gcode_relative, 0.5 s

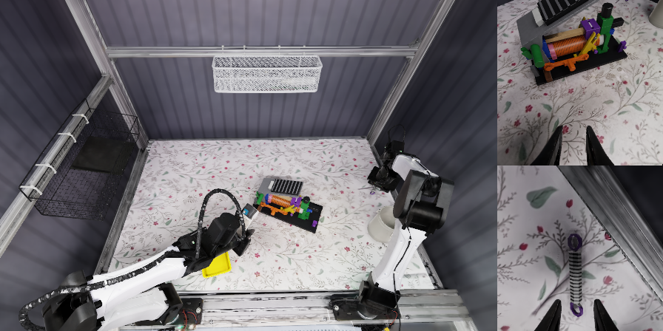R 431 -490 39, 21 -19 -96, -64 -77 1, 35. L 208 55 135, 55 -57 -61, -72 -70 0, 24. Camera -123 62 872, 63 -1 -78, -2 -100 0

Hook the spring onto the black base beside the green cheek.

T1 G91 G1 X3.4 Y-2.9 Z-11.8 A-0.4 B0.1 C-0.1 S34.1
T2 G91 G1 X0.0 Y0.0 Z0.0 A0.0 B0.0 C0.0 S24.0
